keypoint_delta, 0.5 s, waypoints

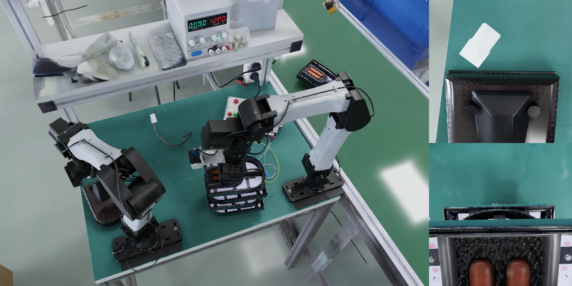R 25 844 506, -27 96 -3, -12 0 99, 60. L -363 928 548, -10 98 16, 85 0 52, 78. Camera 1031, 0 81 59, 100 0 0

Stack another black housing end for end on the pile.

R501501499501498478498500517 L500500500504500502497500497
